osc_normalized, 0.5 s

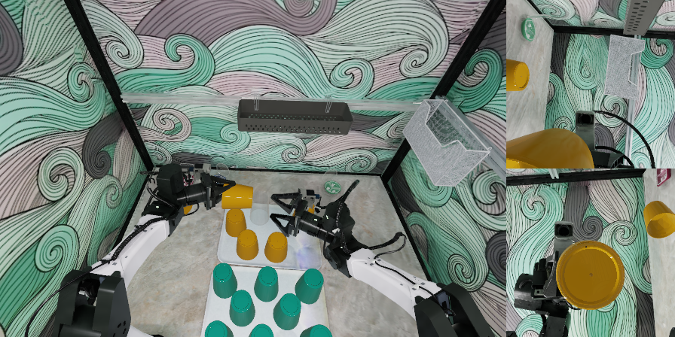R 365 -11 257, 47 88 -5, -4 -3 -100, 91. L 417 122 289, 46 -88 -14, 8 -12 99, 13. Camera -46 39 852, 69 3 -72, 5 -100 1

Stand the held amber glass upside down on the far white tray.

[-0.001, 0.000, 0.002, 0.001, 0.004, 0.000, -0.99, -0.039, -0.080, 0.005, -0.023, 0.004, -0.006, 1.00]
